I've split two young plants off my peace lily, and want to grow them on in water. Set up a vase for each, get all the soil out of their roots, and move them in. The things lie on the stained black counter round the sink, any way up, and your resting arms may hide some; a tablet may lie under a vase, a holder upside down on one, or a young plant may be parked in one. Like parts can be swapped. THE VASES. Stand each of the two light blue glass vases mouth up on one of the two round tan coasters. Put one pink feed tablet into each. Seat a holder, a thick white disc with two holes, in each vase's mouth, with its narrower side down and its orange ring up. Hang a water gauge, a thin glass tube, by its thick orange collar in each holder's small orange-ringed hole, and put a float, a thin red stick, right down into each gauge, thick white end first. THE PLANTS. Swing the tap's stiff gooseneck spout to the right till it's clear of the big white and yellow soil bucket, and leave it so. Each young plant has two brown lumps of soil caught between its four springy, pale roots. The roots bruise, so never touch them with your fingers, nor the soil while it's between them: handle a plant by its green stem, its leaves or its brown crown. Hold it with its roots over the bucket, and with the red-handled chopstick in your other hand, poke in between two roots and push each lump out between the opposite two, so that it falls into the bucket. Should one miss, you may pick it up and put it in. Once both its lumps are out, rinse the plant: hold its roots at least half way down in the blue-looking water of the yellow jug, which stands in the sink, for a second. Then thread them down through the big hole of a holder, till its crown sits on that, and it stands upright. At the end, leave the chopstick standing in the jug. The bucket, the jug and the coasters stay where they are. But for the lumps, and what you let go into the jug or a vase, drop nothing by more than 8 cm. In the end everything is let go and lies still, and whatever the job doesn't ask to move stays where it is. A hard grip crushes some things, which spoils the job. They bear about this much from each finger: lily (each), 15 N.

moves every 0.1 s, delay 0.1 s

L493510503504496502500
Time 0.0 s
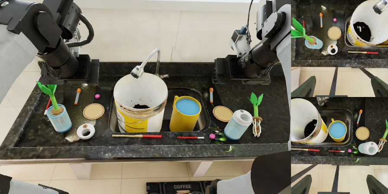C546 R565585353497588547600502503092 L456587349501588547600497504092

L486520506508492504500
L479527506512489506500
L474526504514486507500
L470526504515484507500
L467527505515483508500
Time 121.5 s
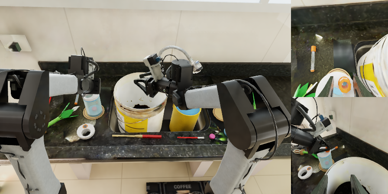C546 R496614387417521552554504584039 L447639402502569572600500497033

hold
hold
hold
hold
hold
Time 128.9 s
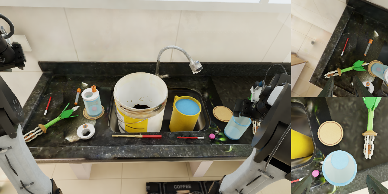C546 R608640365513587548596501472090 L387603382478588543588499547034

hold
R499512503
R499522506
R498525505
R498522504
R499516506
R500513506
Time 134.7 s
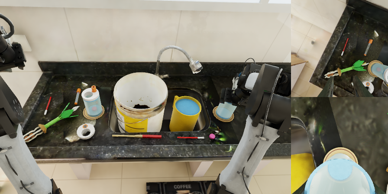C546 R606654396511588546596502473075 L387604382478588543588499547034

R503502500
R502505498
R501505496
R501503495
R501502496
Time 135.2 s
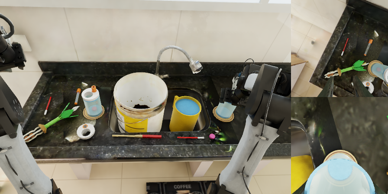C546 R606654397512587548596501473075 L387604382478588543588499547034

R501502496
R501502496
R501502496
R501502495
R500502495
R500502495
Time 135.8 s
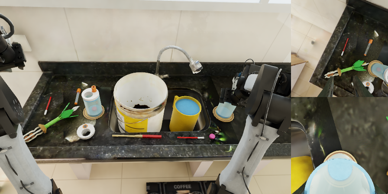C546 R607654397512586549596501473075 L387604382478588543588499547034

R500502495
R499501496
R499501496
R499501497
R499501497
R499501497
R499501497
hold
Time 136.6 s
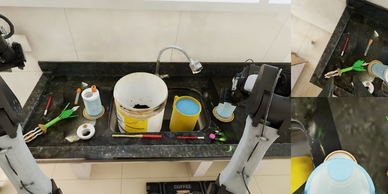C546 R606654397513586549596501473075 L387604382478588543588499547034

hold
hold
R500500500499500500517
R500500500499500500517
R502498503501500499510
R503494507503500499500
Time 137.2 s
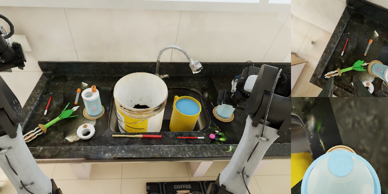C546 R605656394511588545596502473091 L387604382478588543588499547034

R503494507503500499500
R503495506
R502495506
R501496505
R501496504
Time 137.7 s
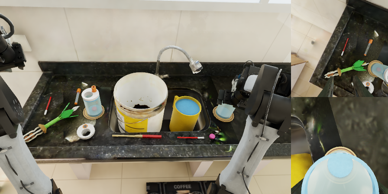C546 R606656395512588547596501473091 L387604382478588543588499547034

R502496504
R502497504
R501497503
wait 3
R500483497
R499465493
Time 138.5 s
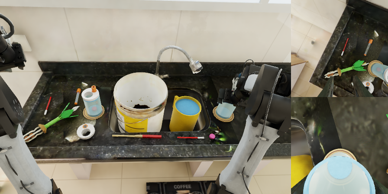C546 R606655396512587547596501473091 L387604382478588543588499547034

R499446493
R500428497504500498500
R493431491504504498495
R484444480501509500495
R477471469497515503490
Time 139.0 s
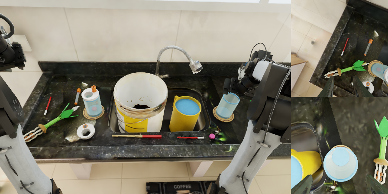C546 R604636392512589545596502471088 L387604382478588543588499547034

R474490468496517504490
R476503468495516504491
R477516463492518505490
R477521461492519505490
R477521461492518504492
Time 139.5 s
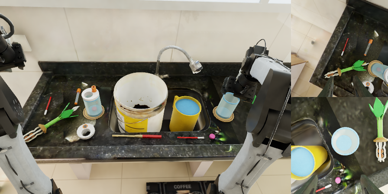C546 R596631382516591539589504455070 L387604382478588543588499547034

R477522462492518504490
R478524462493518504490
R478527461493518504492
R480531463493517503490
R482532467494516503491
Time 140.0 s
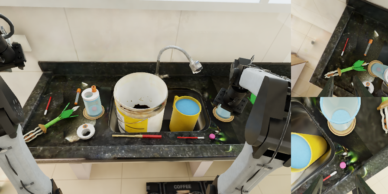C546 R587640369517595527578503438052 L387604382478588543588499547034

R484532470495515502495
R488524476496511501500
R493521483497508500500
R497520489498505500500
R498523489497504500500
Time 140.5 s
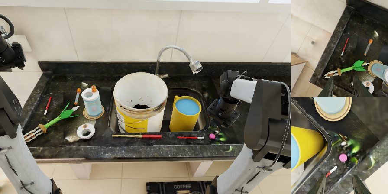C546 R582650363517596521569503428046 L387604382478588543588499547034

R497525487496502500500
R497526485495502500500
R497525484494501500500
R497523485494501500500
R497522486494501500500
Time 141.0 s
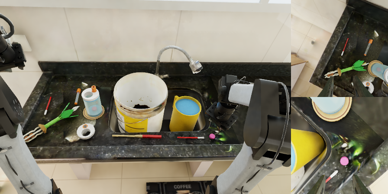C546 R582654363518596523568505427046 L387604382478588543588499547034

R497522486494501500500
R497522486494501500500
R497519485494501500500
R497516485494501500500
R497513486494501500500
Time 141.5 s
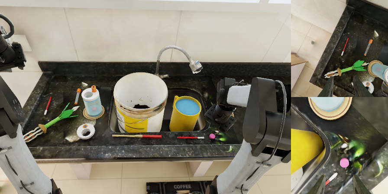C546 R582657363518596522567505426046 L387604382478588543588499547034

R497513486495501500500
R497513487495501500500
R497513487495501500500
R498510489496500499500
R499506493
R500502497
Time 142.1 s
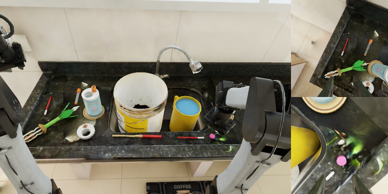C546 R582660360518597518567502426046 L387604382478588543588499547034

hold
hold
R502511501
R503520501500501500500
R503522498
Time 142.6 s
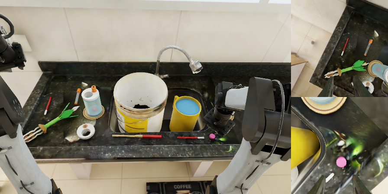C546 R582662361519596520567502426046 L387604382478588543588499547034

R503519496
R504515499
R504513499
R504511498
R503509498
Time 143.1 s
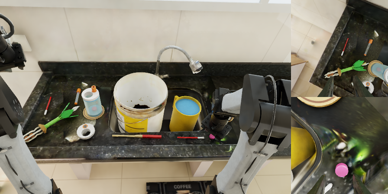C546 R582669361519596518567501426046 L387604382478588543588499547034

R504508499
R504509499
R504509499
R504509498
R504506498
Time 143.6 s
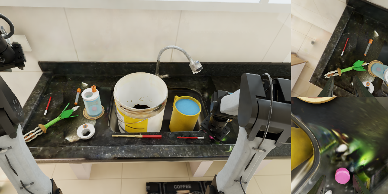C546 R582673361519596519567501426046 L387604382478588543588499547034

R504503497
R504501498
R504500499
R504500499500500501495
R504500499500500501495
R503500499499500501492
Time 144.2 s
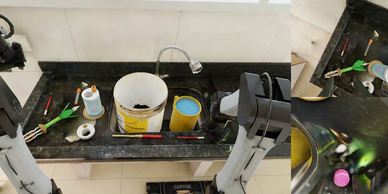C546 R582674361519597518566501425043 L387604382478588543588499547034

R501500500500499501492
R500500501500499501492
R499500501500499501492
R499500501500500501492
R499500501500500500492
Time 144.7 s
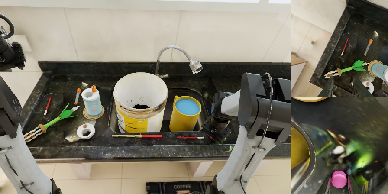C546 R583674361519597518567501426028 L387604382478588543588499547034

R499500501500500500492
R499500501500500501492
R499500501500500501492
R499500501500500500495
R499499501500500500506
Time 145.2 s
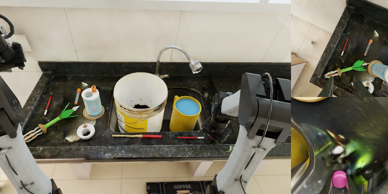C546 R583674361519597518567500426023 L387604382478588543588499547034

hold
hold
hold
hold
R501483502
R502467504
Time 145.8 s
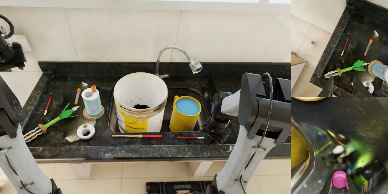C546 R583674360518597516567500426023 L387604382478588543588499547034

R510451519503501500500
R519438537507502499500
R526440544508503498500
R527447541507502499500
R525458537504502499500
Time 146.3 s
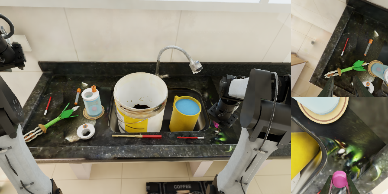C546 R587657368516598513565500424023 L387604382478588543588499547034

R524467534501502500500
R523473532
R524474532501501500500
R524478531501501500500
R523483530501502500500
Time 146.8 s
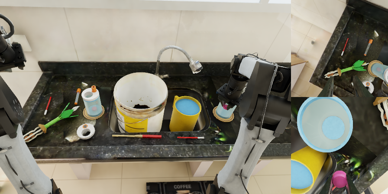C546 R596644381514598512562500422023 L387604382478588543588499547034

R522487529
R522488528501502500500
R520497525
R519506522501501500500
R515512516
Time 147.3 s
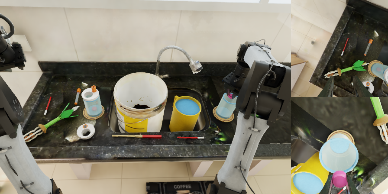C546 R603641393513599511560501420023 L387604382478588543588499547034

R511510510
R507508505
R506506502
R506507502
R505510500
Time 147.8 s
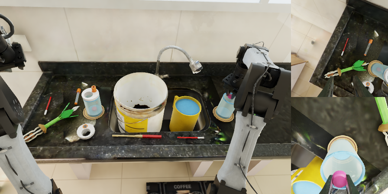C546 R605645397512599511560501420023 L387604382478588543588499547034

R504513496
R503515495
R504515496
R504512496
R504510496
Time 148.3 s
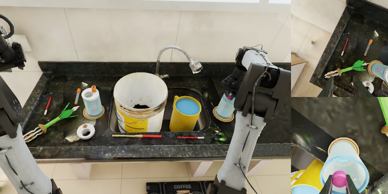C546 R606648398513598512560502420023 L387604382478588543588499547034

R503509495
R504508495
R504507496
R504507496
R503506496
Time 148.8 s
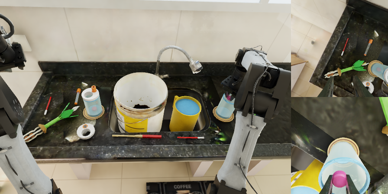C546 R606649397513599512560502420023 L387604382478588543588499547034

R502504497
hold
hold
hold
R501500500500501499514
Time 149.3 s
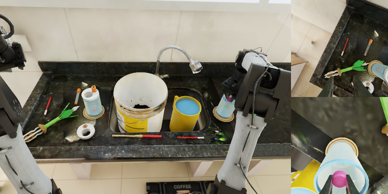C546 R606650397512599511560501420023 L387604382478588543588499547034

R501500500500501499508
hold
hold
hold
hold
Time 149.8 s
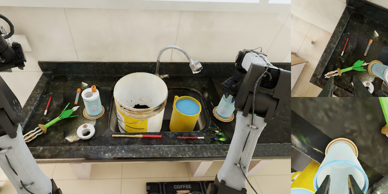C546 R606650397513599511560501420031 L387604382478588543588499547034

hold
hold
hold
hold
hold
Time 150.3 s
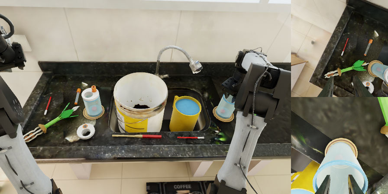C546 R607650396513599511560501420031 L387604382478588543588499547034

R499486500
R498474500
R492464500502497500500
R487459503505495499500
R477462497505491499500
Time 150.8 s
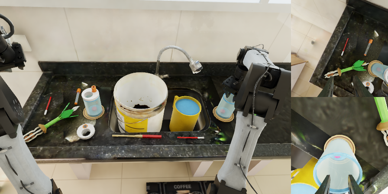C546 R606647394512599507559499420031 L387604382478588543588499547034

R469459495508488499500
R462459492509485499505
R460464491508484500505
R460470489507484501505
R460473489506484501500
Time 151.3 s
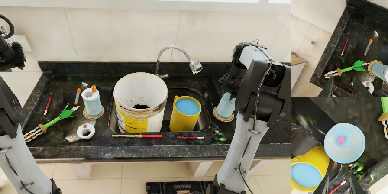C546 R595639389512599512568500427036 L387604382478588543588499547034

R459473489506484501500
R459472490507483501500
R459473490508483501505
R459474489507483502505
R458475488507483502505
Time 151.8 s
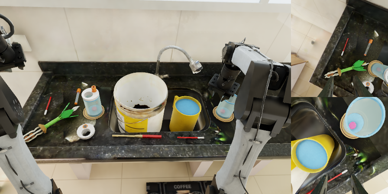C546 R581635384509598516580503440041 L387604382478588543588499547034

R458476489507483502500
R458477488507483502500
R458478489507483502500
R458480488507483502505
R457481489507482502505
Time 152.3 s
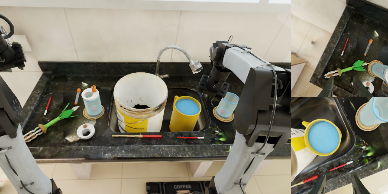C546 R567630378506597522590505456045 L387604382478588543588499547034

R457482488507482502506
R457483488507482503500
R457484488506482503500
R457485488506482503500
R456486489506481503505
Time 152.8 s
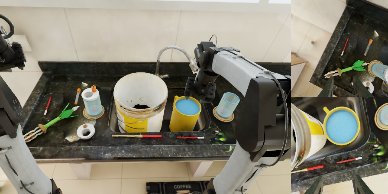C546 R551628373500596527597507475052 L387604382478588543588499547034

R456487488506481503505
R459487489506482503506
R464488490506484503500
R470488492505486502500
R479489493504490502500
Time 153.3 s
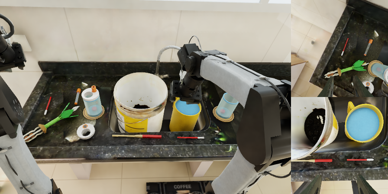C546 R537627370494595530600508495059 L387604382478588543588499547034

R481489495504491503500
R482489495504492503500
R481489495504491503500
R482488494504491503500
R483488494504492503500
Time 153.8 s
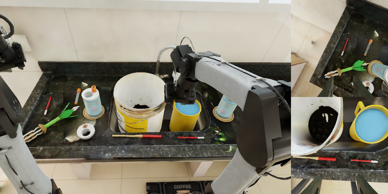C546 R532628369492595530600508502060 L387604382478588543588499547034

R483488495504492503500
R483488495504492503500
R485489495504493503500
R488489495503494503500
R491488496503495503500
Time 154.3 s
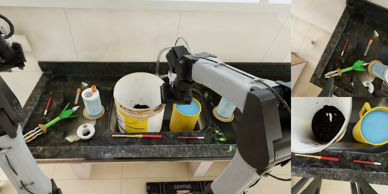C546 R528628368490595531599508507060 L387604382478588543588499547034

R492488497503495503500
R492488497503496503500
R492488497503496503500
R493489497503496503500
R496493498502497502500
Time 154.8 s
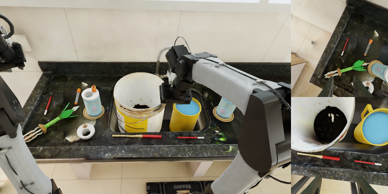C546 R527626367488594532599509509060 L387604382478588543588499547034

R498497499
hold
hold
R487502498501496500505
R475503496502491500505
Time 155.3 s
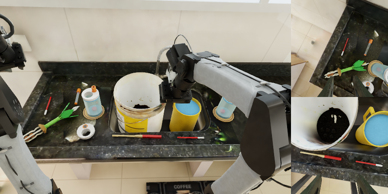C546 R526625367486593534599511512061 L387604382478588543588499547034

R466505493502487499506
R466507493502487499500
R466510494501487499500
R467513495500487498500
R467516496500487498505
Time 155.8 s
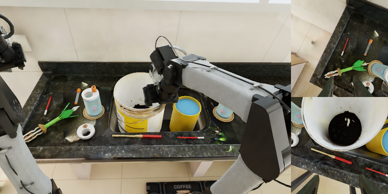C546 R511624364478591536595511531067 L387604382478588543588499547034

R465516497500487498505
R465515498501487498505
R464515499501487498500
R464514500502488499500
R463512502502488499500
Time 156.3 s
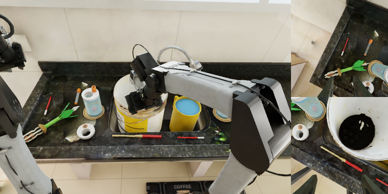C546 R496629361472590533587509549074 L387604382478588543588499547034

R462510503503488500505
R461509504503488500505
R462510504503488500505
R461510505503488500500
R461512505502488500500
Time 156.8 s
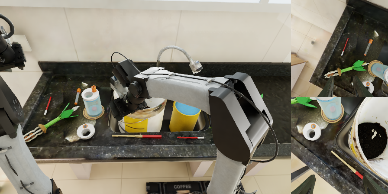C546 R482634360467589531577507563080 L387604382478588543588499547034

R461512504502489500500
R461513504503489500500
R461513504503489500500
R461514504503489500506
R461515504502489500506
